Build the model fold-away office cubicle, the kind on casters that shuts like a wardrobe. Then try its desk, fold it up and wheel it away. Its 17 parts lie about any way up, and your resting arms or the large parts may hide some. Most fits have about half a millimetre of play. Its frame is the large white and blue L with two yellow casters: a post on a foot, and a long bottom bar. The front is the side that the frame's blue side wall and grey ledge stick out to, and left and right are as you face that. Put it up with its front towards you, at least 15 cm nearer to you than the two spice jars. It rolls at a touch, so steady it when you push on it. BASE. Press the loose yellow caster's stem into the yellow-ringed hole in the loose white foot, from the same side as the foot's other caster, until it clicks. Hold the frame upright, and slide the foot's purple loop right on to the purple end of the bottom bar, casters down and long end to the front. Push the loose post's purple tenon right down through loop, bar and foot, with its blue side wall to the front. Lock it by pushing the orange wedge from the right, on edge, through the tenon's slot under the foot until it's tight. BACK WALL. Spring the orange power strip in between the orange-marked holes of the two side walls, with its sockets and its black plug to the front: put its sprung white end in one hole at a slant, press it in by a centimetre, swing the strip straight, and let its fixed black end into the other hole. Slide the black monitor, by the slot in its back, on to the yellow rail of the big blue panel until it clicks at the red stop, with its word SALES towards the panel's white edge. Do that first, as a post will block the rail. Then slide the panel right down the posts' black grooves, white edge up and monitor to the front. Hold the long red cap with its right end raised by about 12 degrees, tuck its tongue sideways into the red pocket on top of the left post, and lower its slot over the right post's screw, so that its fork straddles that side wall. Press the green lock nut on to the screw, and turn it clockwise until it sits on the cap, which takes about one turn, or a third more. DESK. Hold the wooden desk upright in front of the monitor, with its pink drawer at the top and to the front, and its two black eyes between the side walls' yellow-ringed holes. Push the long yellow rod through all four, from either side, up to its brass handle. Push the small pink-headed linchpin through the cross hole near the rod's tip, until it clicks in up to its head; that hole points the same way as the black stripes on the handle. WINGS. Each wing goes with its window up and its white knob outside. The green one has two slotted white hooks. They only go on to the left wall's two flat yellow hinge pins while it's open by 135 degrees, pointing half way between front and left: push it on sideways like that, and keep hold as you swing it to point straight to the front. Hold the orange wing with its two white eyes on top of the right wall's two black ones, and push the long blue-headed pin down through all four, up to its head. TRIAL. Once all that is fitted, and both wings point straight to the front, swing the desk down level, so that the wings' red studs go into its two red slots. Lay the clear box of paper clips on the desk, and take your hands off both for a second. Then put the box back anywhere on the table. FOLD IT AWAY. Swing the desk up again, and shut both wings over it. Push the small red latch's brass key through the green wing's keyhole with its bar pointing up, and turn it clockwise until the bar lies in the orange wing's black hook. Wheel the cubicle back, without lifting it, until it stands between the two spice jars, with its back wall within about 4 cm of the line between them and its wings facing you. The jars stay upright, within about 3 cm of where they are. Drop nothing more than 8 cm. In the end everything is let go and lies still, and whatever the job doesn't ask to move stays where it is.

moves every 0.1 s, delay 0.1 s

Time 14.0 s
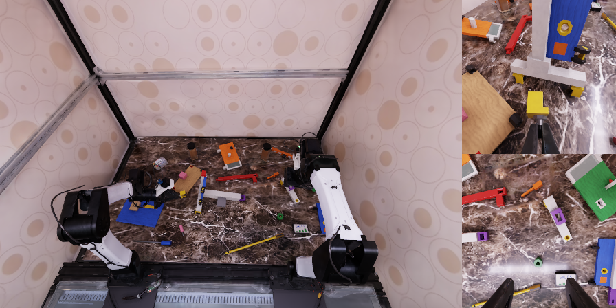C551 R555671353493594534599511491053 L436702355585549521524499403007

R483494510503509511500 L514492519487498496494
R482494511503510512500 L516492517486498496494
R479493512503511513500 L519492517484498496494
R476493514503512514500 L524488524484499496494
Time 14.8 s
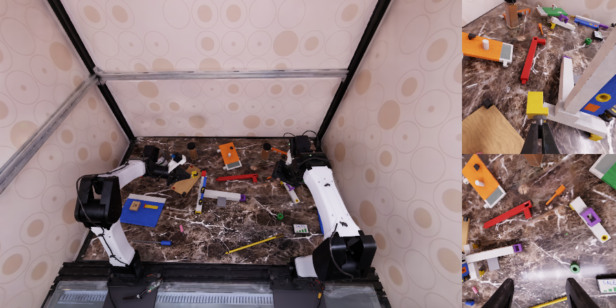C551 R542669358479589540590533473053 L449689374587547514524484404007

R482493512502510512500 L523494510485499497494
R481493512502511513500 L526492511484499497494
R478492514503512514500 L533488516484499496494
R483493512503510511500 L526492512486499497494
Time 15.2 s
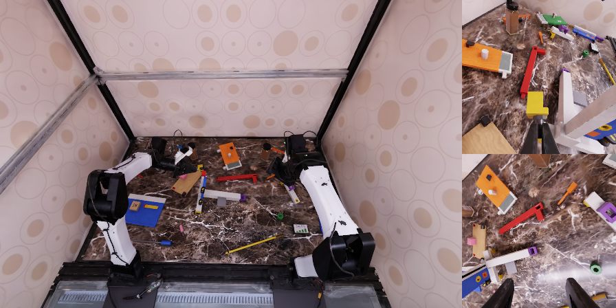C551 R536668361474586544583543465053 L457684379588547509524475406007

R483494512503510512500 L527492509485499497494
R482496512502510512500 L529492508484499497494
R478496512502511514500 L536488511484500497494
R483499509501509511500 L530493507486501497494
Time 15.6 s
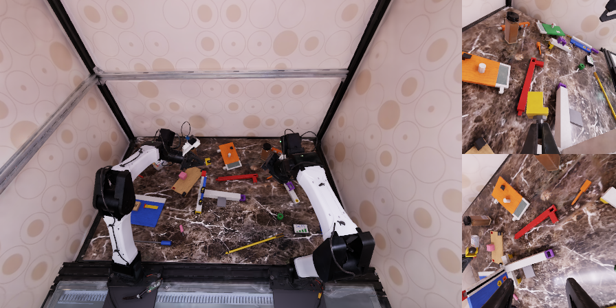C551 R531665364469582549575553460053 L466678384589545506523466409007

R483501510501510511500 L530494504486500497494
R482500511501510512500 L531494502484500498494
R479500512501511513500 L537490504484501497494
R484500510501509511500 L532493502486501497494
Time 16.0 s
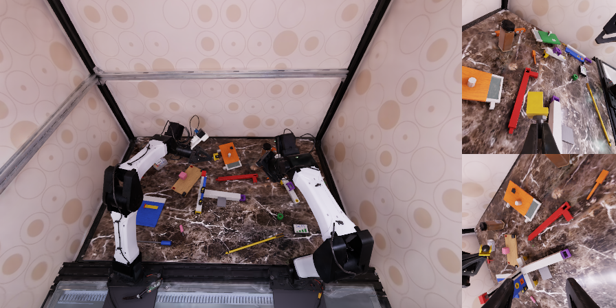C551 R525663366464577552565561455053 L476672386590544502522459412007

R485501511501510511500 L532494497485501498494
R484501512501511512500 L533494496483501498494
R480500512501512513500 L539490497484501498494
R485501511501510510500 L532495495486501498494
